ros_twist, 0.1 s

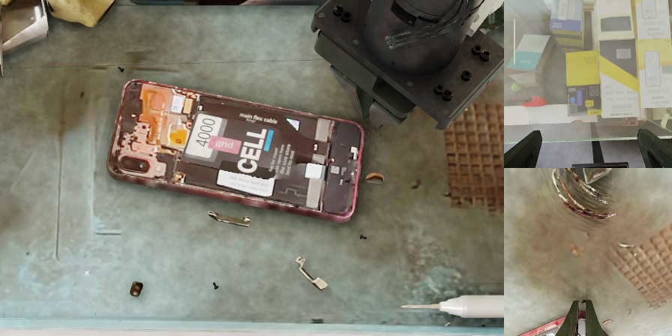R 379 -201 18, -2 0 -100, -70 -71 1, 8. L 275 347 305, 47 -2 -88, -2 -100 1, 92. Camera 2 -4 700, 44 -15 -89, -7 -99 13

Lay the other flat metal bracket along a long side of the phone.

right_twist: {linear: {x: -0.020, y: 0.029, z: 0.123}, angular: {x: 0.11, y: -0.34, z: -0.01}}
right_gripper: {position: 0.018}
left_twist: {linear: {x: 0.000, y: 0.000, z: 0.000}, angular: {x: 0.00, y: 0.00, z: 0.00}}
left_gripper: {position: 0.092}
